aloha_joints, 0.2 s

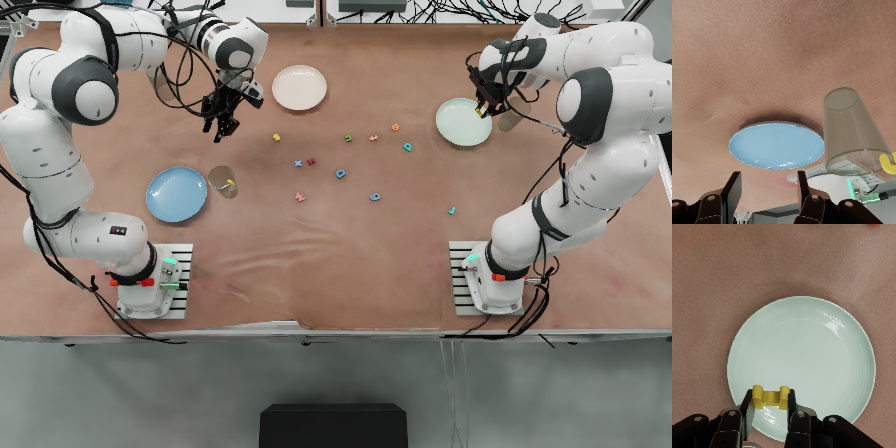R joints 11 6 -14 -137 11 140 -129, 487 -531 121, -5 11 -99, 89 46 1, 30. L joints -3 29 -31 -105 20 84 1, 386 338 158, -49 49 -72, -72 -70 0, 50. Camera -276 -23 1193, 33 -2 -94, -2 -100 1
[-0.057, 0.506, -0.546, -1.837, 0.346, 1.463, 0.011, 0.56, 0.199, 0.098, -0.237, -2.388, 0.198, 2.446, -2.249, 0.34]

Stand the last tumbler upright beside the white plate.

[-0.076, 0.599, -0.509, -1.721, 0.445, 1.401, 0.086, 0.65, 0.130, 0.218, -0.239, -2.197, 0.297, 2.273, -2.421, 0.17]
